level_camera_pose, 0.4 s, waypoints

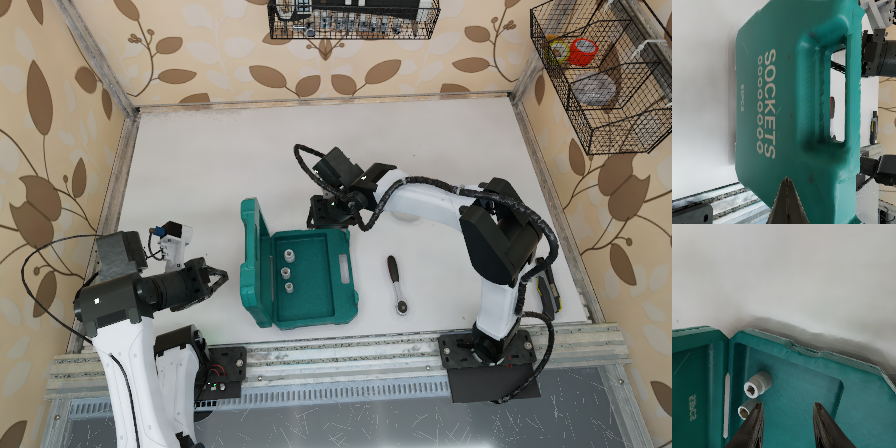R -41 825 461, -49 86 11, 85 46 25, 32. L -209 717 287, 55 68 48, 75 -66 8, 0. Camera 917, 0 87 49, 100 0 0
R490706365451586511585546525032 L448679322555568548575434508000

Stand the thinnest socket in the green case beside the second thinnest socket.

R495707378465594504589535471037 L448679322556568548574434508000
